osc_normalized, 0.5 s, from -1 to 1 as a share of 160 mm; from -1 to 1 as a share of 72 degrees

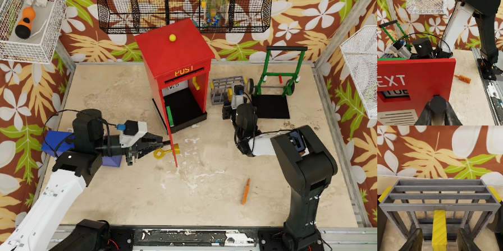R 510 -139 89, 96 16 -23, 16 -99 0, 41. L 246 104 256, 17 -96 -21, -99 -17 0, 16. Camera -5 10 855, 45 2 -89, 1 -100 -2

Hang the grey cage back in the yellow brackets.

[0.003, 0.004, 0.006, 0.005, 0.000, -0.001, 0.76, 0.000, 0.000, 0.000, 0.000, 0.000, 0.000, 0.97]
